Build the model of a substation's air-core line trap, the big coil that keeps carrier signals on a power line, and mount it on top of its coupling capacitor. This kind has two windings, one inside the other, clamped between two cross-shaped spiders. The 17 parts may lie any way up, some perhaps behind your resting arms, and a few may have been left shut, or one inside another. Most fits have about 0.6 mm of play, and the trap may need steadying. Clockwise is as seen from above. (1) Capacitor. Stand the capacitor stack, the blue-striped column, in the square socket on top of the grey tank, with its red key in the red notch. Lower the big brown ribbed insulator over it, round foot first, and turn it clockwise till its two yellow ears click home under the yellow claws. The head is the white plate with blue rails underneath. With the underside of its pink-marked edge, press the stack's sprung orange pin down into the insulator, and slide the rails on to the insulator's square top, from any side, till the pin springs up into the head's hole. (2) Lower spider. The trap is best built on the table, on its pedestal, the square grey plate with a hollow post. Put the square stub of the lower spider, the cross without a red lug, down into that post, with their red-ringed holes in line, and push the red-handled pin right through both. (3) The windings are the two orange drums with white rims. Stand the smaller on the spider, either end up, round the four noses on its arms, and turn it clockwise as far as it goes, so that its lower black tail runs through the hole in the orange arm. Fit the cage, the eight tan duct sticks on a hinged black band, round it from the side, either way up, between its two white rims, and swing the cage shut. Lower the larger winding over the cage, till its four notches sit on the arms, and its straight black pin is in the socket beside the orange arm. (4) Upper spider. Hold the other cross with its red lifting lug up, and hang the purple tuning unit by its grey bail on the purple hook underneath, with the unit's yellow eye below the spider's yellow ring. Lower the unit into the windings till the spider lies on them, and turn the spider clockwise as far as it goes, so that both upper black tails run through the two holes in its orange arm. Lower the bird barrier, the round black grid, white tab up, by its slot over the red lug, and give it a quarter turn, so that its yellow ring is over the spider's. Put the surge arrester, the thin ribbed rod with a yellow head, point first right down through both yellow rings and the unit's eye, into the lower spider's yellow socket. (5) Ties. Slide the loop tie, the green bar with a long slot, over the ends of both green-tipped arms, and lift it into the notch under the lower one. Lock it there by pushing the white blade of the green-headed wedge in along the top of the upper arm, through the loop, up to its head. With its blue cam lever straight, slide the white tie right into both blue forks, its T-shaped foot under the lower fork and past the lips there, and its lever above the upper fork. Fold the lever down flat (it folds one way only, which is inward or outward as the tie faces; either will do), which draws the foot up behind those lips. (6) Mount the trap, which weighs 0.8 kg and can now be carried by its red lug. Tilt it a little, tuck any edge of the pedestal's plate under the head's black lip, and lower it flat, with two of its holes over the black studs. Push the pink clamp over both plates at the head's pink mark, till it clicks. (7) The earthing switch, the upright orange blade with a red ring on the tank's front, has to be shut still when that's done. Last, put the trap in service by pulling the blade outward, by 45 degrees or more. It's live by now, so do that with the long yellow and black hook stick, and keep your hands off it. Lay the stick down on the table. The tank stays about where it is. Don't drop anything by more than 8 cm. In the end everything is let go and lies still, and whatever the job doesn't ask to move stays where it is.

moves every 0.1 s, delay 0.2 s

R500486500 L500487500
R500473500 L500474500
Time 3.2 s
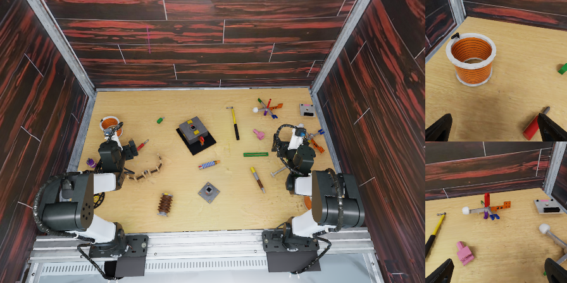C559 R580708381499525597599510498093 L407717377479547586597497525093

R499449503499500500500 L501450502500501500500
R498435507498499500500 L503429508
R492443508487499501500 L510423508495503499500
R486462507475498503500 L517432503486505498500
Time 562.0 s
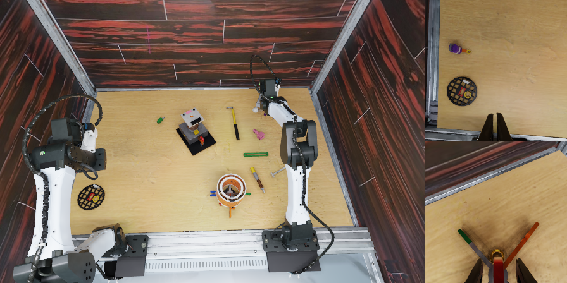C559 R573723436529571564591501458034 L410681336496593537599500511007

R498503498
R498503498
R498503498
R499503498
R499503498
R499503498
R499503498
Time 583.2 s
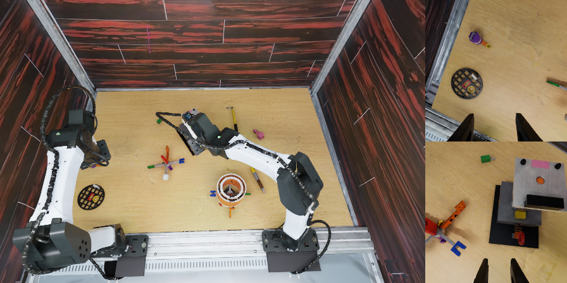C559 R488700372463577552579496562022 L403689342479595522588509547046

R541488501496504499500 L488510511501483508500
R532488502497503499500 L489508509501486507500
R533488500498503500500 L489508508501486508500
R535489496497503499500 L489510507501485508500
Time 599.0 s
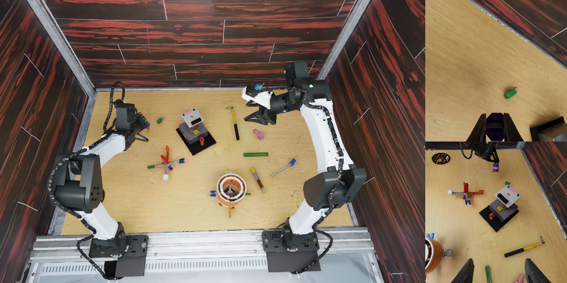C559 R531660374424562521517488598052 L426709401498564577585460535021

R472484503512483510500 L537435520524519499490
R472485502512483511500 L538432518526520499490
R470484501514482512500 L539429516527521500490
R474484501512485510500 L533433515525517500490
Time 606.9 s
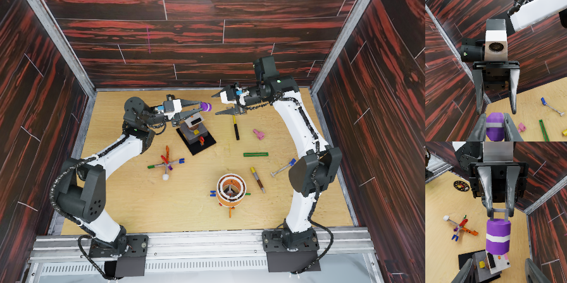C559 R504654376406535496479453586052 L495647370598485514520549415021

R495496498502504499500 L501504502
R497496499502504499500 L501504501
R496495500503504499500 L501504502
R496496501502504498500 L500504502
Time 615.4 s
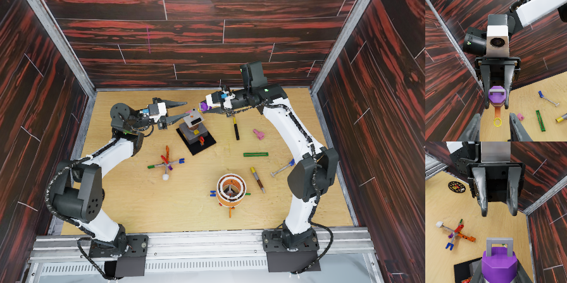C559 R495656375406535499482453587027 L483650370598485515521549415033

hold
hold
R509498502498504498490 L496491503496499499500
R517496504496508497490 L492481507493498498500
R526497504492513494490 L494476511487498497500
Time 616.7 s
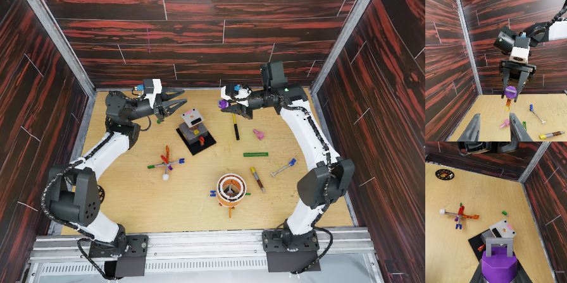C559 R513658378415549519506473596027 L482642376596485525527514405033

R542510490484525493490 L511501521472492496500
R542511488485526493490 L511503521472492496500
R542511487485526493490 L511505520472492497500
R542512485486526494490 L511508520472491497500
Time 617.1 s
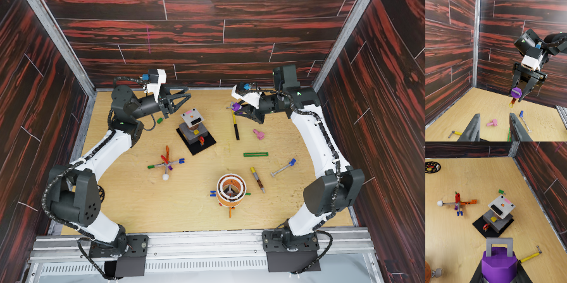C559 R524662377425559529526487596027 L485643381594489533532486406033

R542512485486527494490 L511512519472491498500
R543514483486527494490 L512515518473491499500
R542513482487527494490 L512517517473491499500
R542514480487527494490 L512520516473490500500
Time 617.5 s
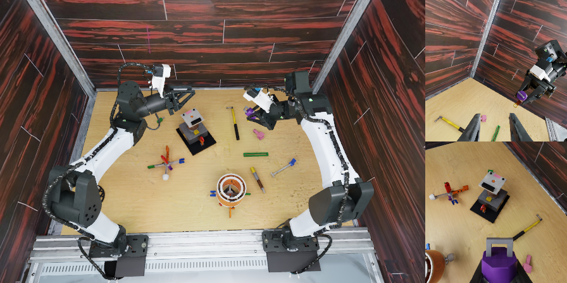C559 R536665373437568536548497588027 L487645385591496542537460416033

R542515479488528494490 L511524516473490500500
R541515478488528494490 L511527515473489501500
R541515477489528495490 L510529514473489502500
R541514476489528495490 L510531512473488503500
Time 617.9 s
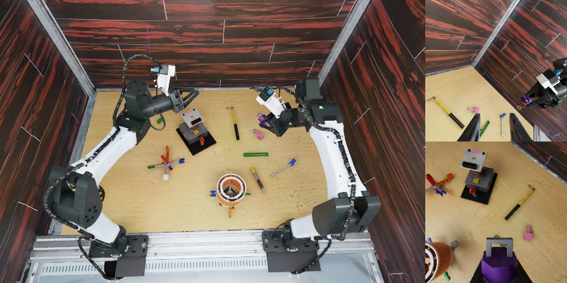C559 R548669369451576541568504574027 L490649387587507548542440432033

R541515474490529494490 L509531510474488503500
R540515472490529494490 L508533508474488504500
R539516471490529494490 L507535506474487504500
R539515470491529494490 L506536504475487506500
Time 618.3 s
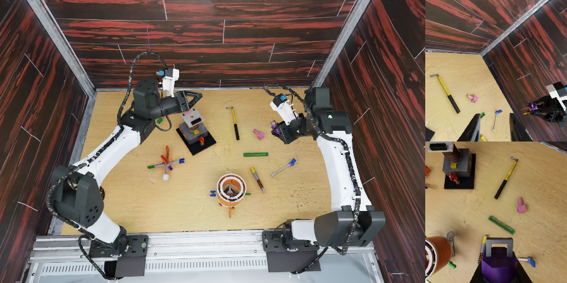C559 R559673362465583544584507553027 L492657388582521554549425455033

R538516469491529494490 L505537501475486506500
R537516468491529494490 L503536499476486507500
R536515468492528494490 L502537498477486508500
R532513471493526494490 L499538496477485510500
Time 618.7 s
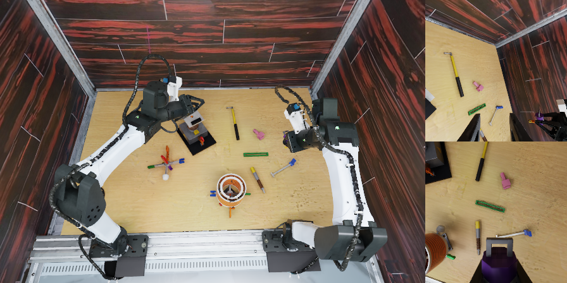C559 R569677354481588543595507529027 L493666387574537556555419481033

R528511473494523494490 L498539493478485511500
R522508478495518495490 L495539490478484512500
R518507482496515495490 L493540488479484513500
R513505487498511496490 L490539486480484514500
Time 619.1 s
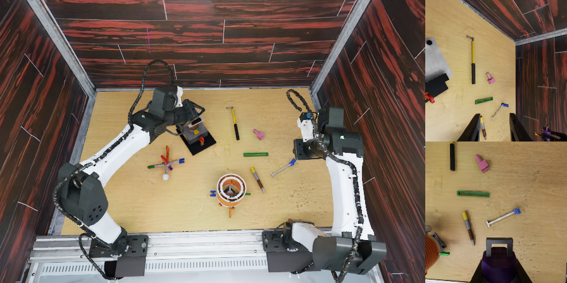C559 R577680347494592540600504507027 L493675384563555555562422507033

R510505491499507497490 L488539484480483515500
R508504493499505497490 L485538481481483517500
R507503495499504498490 L483537480482483518500
R506503495499504498490 L479536478484483520500
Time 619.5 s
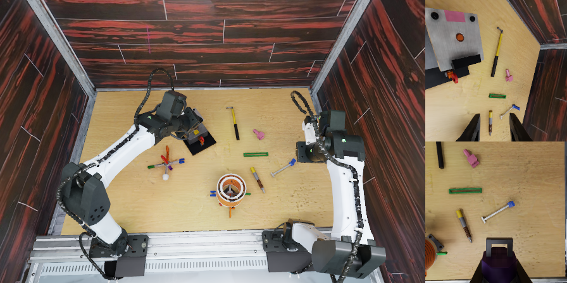C559 R580680344498592538600502500027 L490684379549571551567432531033

R506503495500504498490 L475535477484483522500
R506503496500504498490 L471532475486483524500
R506503496500503498490 L469530474487484525500
R506503496500503498490 L465527473489484526500
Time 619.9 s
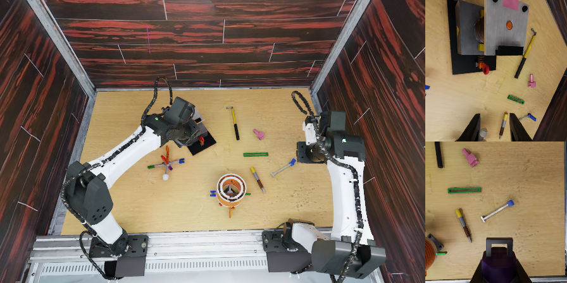C559 R580680344498593538600502499027 L486693372530584545569449551033

R505503496500503498490 L463525473490485528500
R505503496500503497490 L459523474492486529500
R505503496500503497490 L457521474493487531500
R505503496500503498490 L453521476494488531500
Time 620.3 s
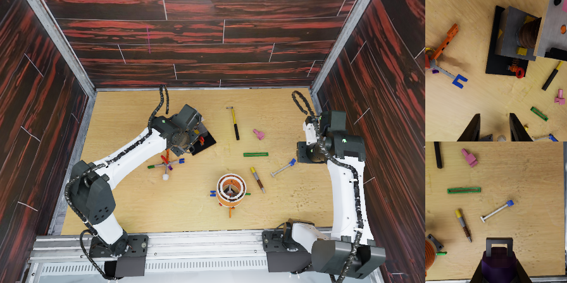C559 R580680344498593538600502499027 L478698364507592538569468565033

R505503496500503498490 L453522477495490531500
R504503496500503498490 L459520482495493527500
R504503496500503498490 L464522486496495523500
R504503496500502498490 L470521491496497519500
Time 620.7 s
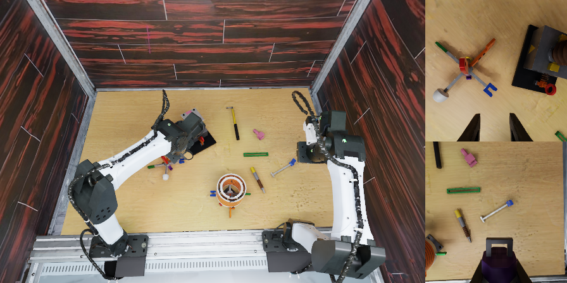C559 R580680344499593538600502498027 L469702358484592535566484574033

R504503496500502498490 L472522492496498516500
R504503496500502498490 L476519495497499514500
R504503496500502498490 L479517496497500513500
R504503496500502498490 L482513498497500511500
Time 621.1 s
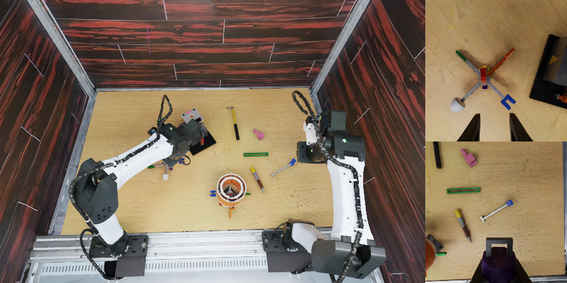C559 R580680344499593538600502498027 L463706356473591533564492576033

R504503496500502498490 L484512499497500510500
R504502497500502498490 L484514499497500510500
R504500499 L484516498497501510500
R503500500 L484517498496501510500
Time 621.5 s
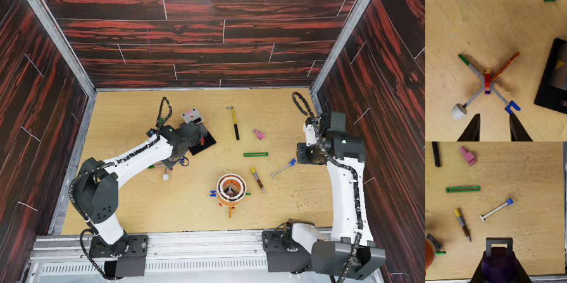C559 R580681343499593537600502498027 L461708356471590533563492577033

R502500501 L486514498496502510500
R502500501 L487511498496502510500
R502500501 L488510496496502510500
R502500501 L488510495495502511500
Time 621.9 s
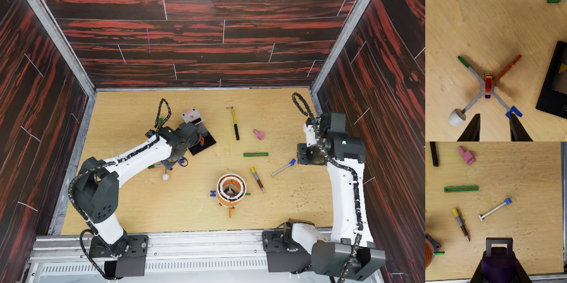C559 R581681343500593537600501497027 L460710357471590533562491578033

R502500501 L487510495495502511500
L487510495495502511500
L487509495495502510500
L487509495495502510500
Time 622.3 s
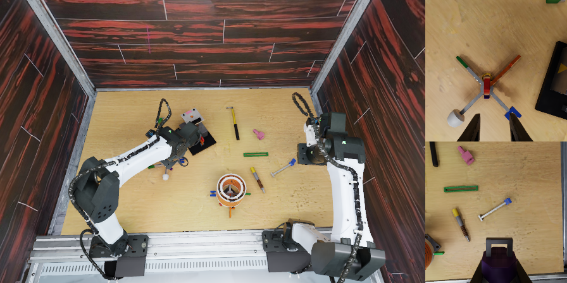C559 R581681343500593537600501497027 L460711357471590534562491578033

L487509495495502510500
L488509494495502510500
L488509494495503510500
L489508494495502510500
L489507494495502509500
L490506494496502508500
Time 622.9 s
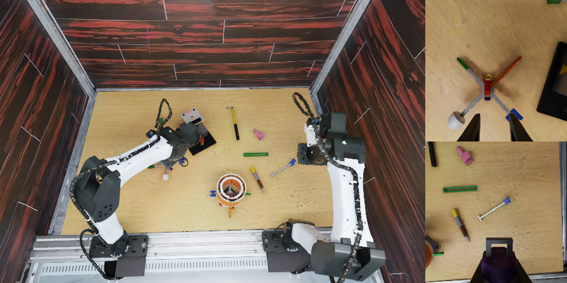C559 R581681342501593537600500496027 L459711358470589533563492577033

L490505494496502508500
L491505494496502508500
L491505495496502508500
L491505494496502507500
L491505494496502507500
L491505494496502507500
L491505494496502507500
L491505495496501507500
L492504495496501507500
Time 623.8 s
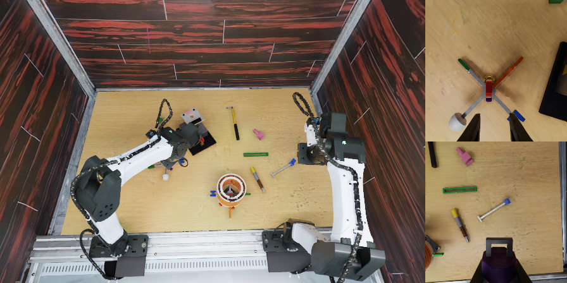C559 R581681343501593537600500496027 L459712357469589533563494577033

L494504496497501505500
L496502497498501504500
L497501498499501503500
L497501498
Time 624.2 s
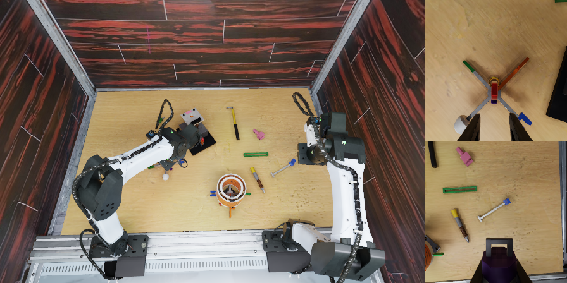C559 R581681343501593537600500496027 L458713357466589531564498577033

L494510502
L492517505
L492517506
L493517507
L496515508
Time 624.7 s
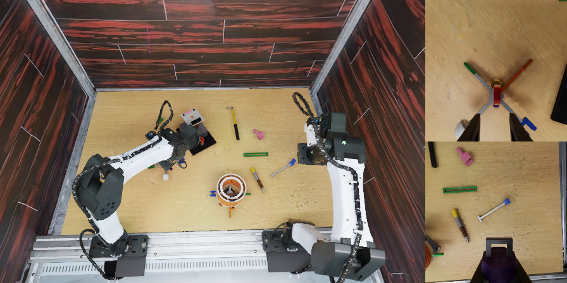C559 R581681343501593537600500496027 L456715357465589530564500577033

L496514507
L497511506
L497510505
L497509505
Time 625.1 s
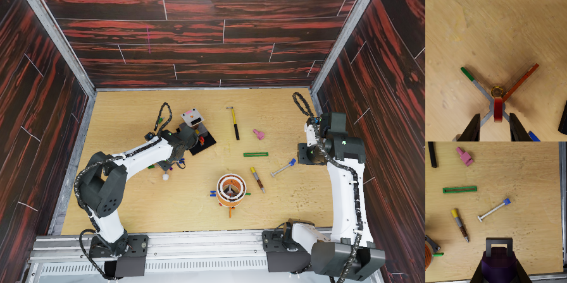C559 R581681343501593537600500496027 L454719358464589530564500577033

L497510505
L497510504
L497510504
L496509503
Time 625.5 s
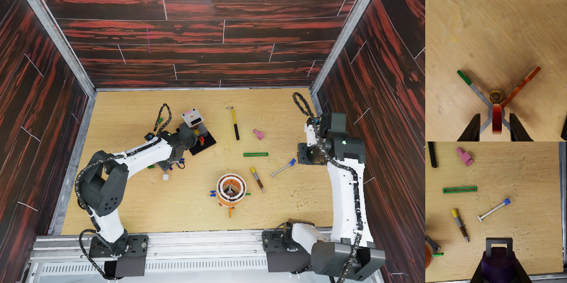C559 R581681343501593537600500496027 L453722359465588530564499577033

L497507502
L498505502
L499503502
L499503501
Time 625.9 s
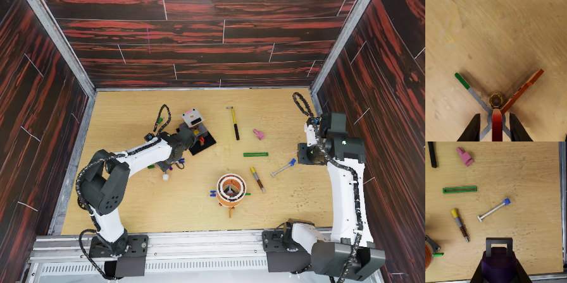C559 R581681343501593537600500496027 L453723360465588531564499577033

L499503501
L499503500
L499503501
L499503501
L499503501
L499503501
L499502501
L499502500
hold
L499500501500500500466
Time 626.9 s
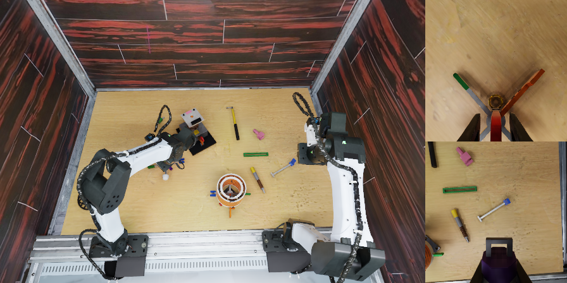C559 R581681343501593537600500496027 L453724360464588530565500576033

L499500501500500500466
L499500500500500500487
L499500500500500500493
L499500500500499500493
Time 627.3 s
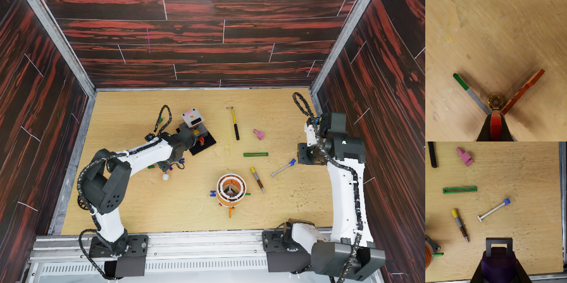C559 R581681343501593537600500496027 L453724360464588530565500576008

L499500500500499500493
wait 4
R495501507501496499490 L499495500
R491501514502491498490 L500491500
R485502524503485496490 L500481500
R481502531504481495490 L500471501
R479501535506479494490 L503458506502502499493
R479499536508478493490 L504449510503505497493
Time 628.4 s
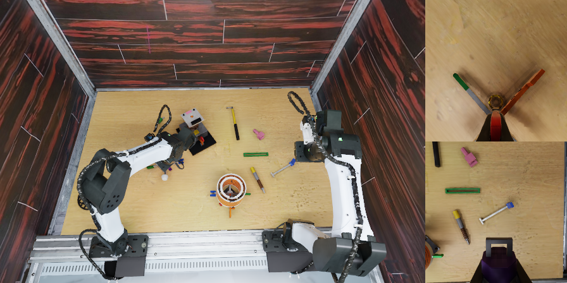C559 R579683346499593537600499504027 L452723359463588529565502576008

R485495528508484494490 L504455508503505497493
R486494526509485494490 L503454513504510497493
R485494526508485494490 L504454517503515497493
R484495526508485494490 L505455521504517497493
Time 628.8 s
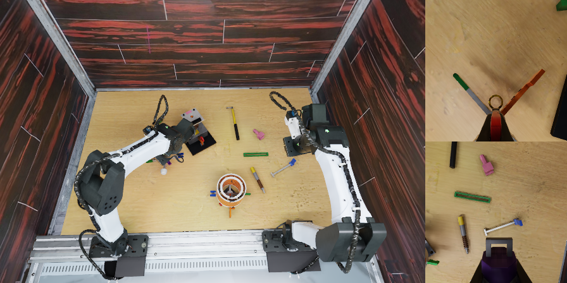C559 R572685354496592539597495522027 L452714362464588530566501575008

R480497528508484494490 L506450526506520496493
R478495530510483494490 L507449528507523496493
R480494526509485495490 L508456523507520495493
R478495527509484494490 L509454527509522496493
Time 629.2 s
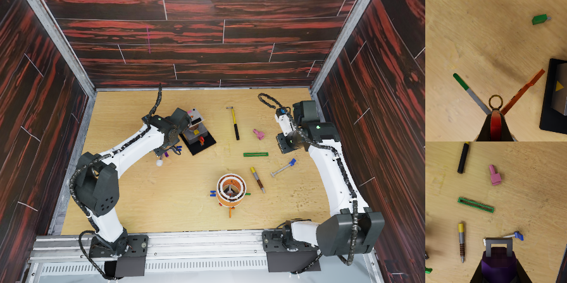C559 R567687360494591542593490535027 L451706369468588536575501566008

R475495528510483494490 L509452530511524497493
R478494525509485495490 L510454528511521496493
R475493526510484495490 L509450532514521497493
R473494527511483494490 L509446535515523498493
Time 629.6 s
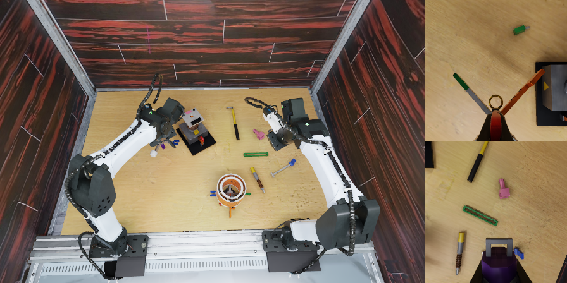C559 R560689366491589544586484548027 L450699375473587542586502551008

R475492524510486495490 L510450531515520497493
R471493525511484495490 L508447535517520498493
R468493526512483495490 L507446537518522499493
R460494528514480494490 L506446541519522500493
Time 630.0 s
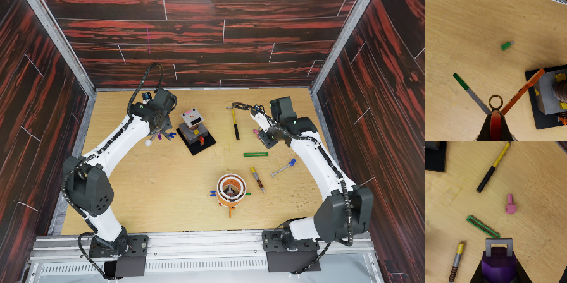C559 R553692371488588547577479560027 L448693382478584549593503537008

R455495528514479494490 L505448543521520500493
R454495527514479494490 L508458538519517499493
R454496525515479494490 L511467534516514498493
R467491521513485496490 L513470526514510497493
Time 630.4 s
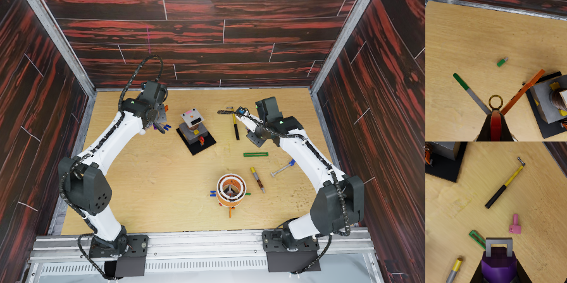C559 R541695376484585550564471571027 L445687391483580558597505522008

R466489519514485497490 L514473521512507496493
R462491518514485497490 L514474518511506495493
R467492516512487497490 L514474516511505494493
R462495514512485497490 L514473516511504494493
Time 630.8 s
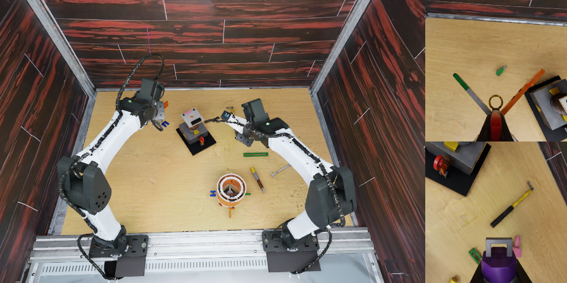C559 R531697379479582553549462578027 L444686394485578561598507516008

R460495514513485497490 L513473516511504494493
R466492513512487498490 L513473515511504494493
R461494510512486497490 L513473516511504494493
R458494509513485497490 L513473516511503494493
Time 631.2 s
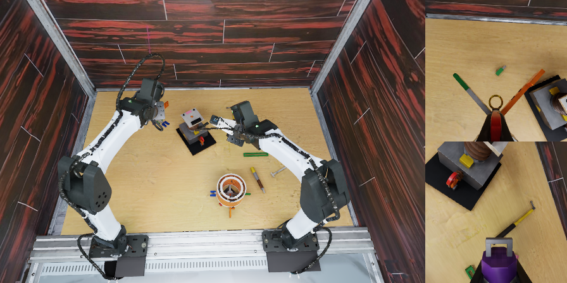C559 R521700381474579555537456582027 L444686394485578561599507515008

R464492510512488498490 L513473515511503494493
R459493508513486499490 L513473515511503494493
R457492508514486499490 L513473515511503494493
R462490508513488499490 L513473515511503494493
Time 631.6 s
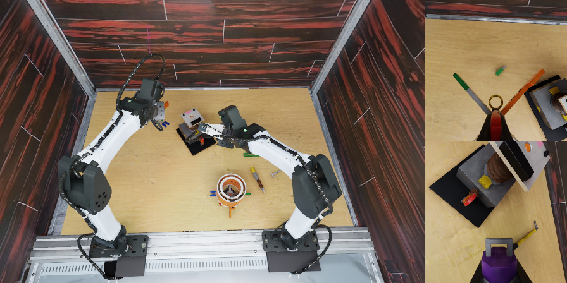C559 R510703380469578555523450583027 L444686394485578561599507515008

R458493504513486499490 L513473515511503494493
R456492503514485499490 L512475514510503494493
R464489505513489500490 L510481510508503495493
R461490502514488500490 L506488506505502497493
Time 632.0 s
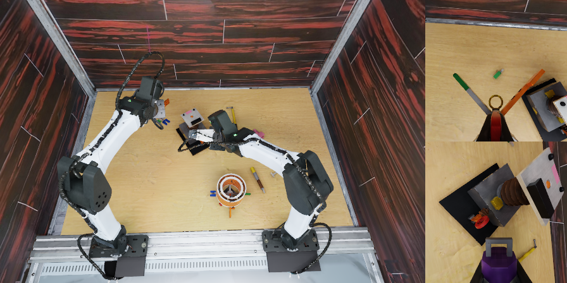C559 R500706379464575556510444582027 L445683396487575564599505514008

R460490501514488500490 L505491503504502498493
R456488502516489501490 L503492502503501499493
R453487502516490501490 L503492502503501499493
R452481508519494503490 L503493501503501499493
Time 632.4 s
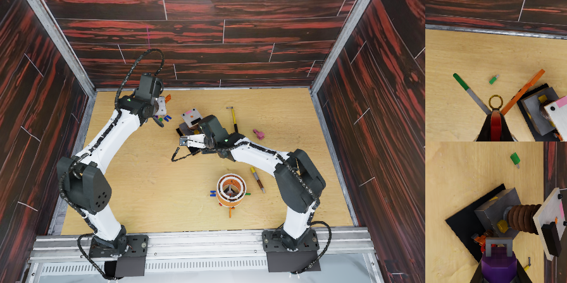C559 R490708377459571557499437578027 L447681398490573567599502513008

R450474514521497504490 L503493501503501499493
R448471515522500507490 L503493501503501499493
R446470514522502509490 L502493501
R453472512520503510490 L502493501
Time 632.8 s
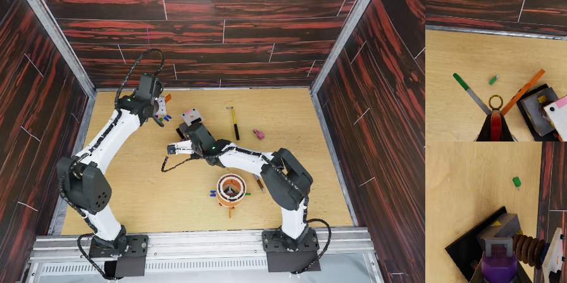C559 R477710376455565561491429570027 L447681398490573567599502513008

R453473510519504512490 L502494500
R452473509518505515490 L502494500
R455472508517506516490 L502494500
R455472506515507519490 L501495500
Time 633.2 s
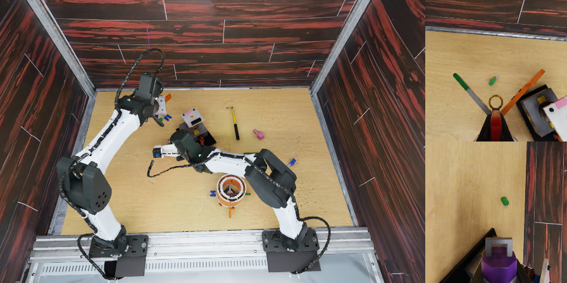C559 R464710376452554569495420560027 L447681398490573568599502513008

R457471505514508523490 L501495500
R460470506512509527490 L501495500
R464470506510510529490 L501495499
R470469507508510530490 L502495499
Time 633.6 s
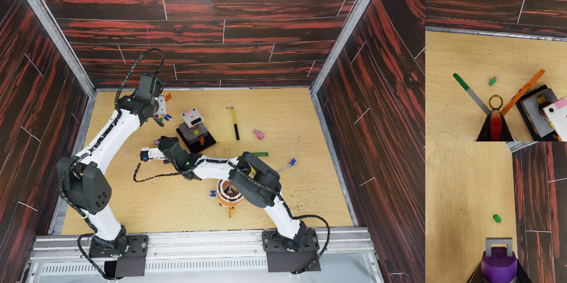C559 R451711376450542576505414551027 L447681399490573568599502513008

R474467508507510532490 L501495499
R479466509506509532490 L501496499
R482467508505508532490 L500496499
R484468507504507532490 L500496499
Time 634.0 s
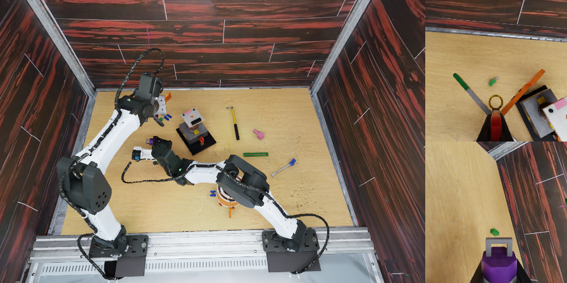C559 R443711377449529581525415547027 L447680399490572568599501513008

R485468506504507531490 L500496499
R487468505504506531490 L501496499
R488469504503505530490 L501496499
R490469504503505530490 L501496499
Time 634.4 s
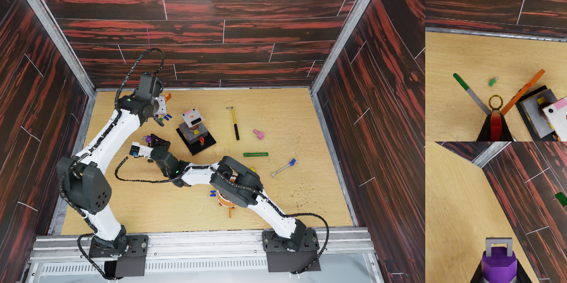C559 R440710379449519584545422544027 L447680399490572568599501513008

R491470504503505530490 L501496499
R492470503503505530490 L500496499
R493472503503504530490 L500496499
R495472503503505530490 L500496499
